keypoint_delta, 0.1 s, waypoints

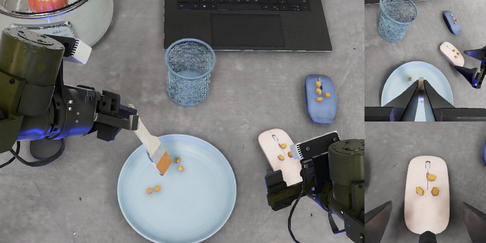R 210 696 322, -25 72 65, 93 0 36, 80. L -56 529 321, 62 67 42, 78 -43 -46, 4. Camera 727, 3 86 51, 100 -3 0

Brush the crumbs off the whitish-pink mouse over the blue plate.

R496514509498499501507499501 L500498501496505500503501496
